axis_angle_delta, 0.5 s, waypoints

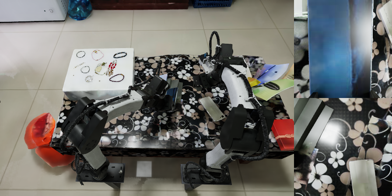R 367 -239 172, 39 12 -92, 30 -95 1, 94. L 283 -73 98, 25 -54 -81, -18 -84 51, 52. Camera -146 3 852, 54 3 -84, 2 -100 -2

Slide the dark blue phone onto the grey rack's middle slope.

right position: 0.0 0.1 0.0; rotation: 0.90 -0.24 0.37 0.2
left position: 6.6 0.2 -3.1; rotation: 0.91 0.37 -0.20 2.6; gripper: 1.0
